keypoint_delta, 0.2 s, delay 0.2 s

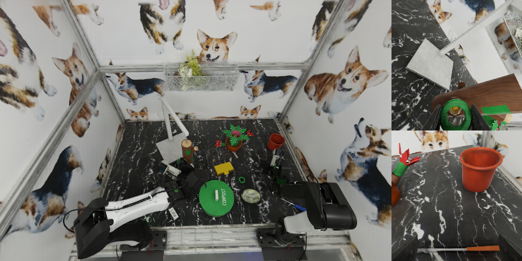R 410 825 491, 17 46 87, 98 3 -21, 95. L -79 686 404, -23 31 92, 53 -75 39, 36. Camera 893, -1 75 66, 100 1 0

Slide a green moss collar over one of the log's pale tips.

R500500500 L500503501492501497500490503
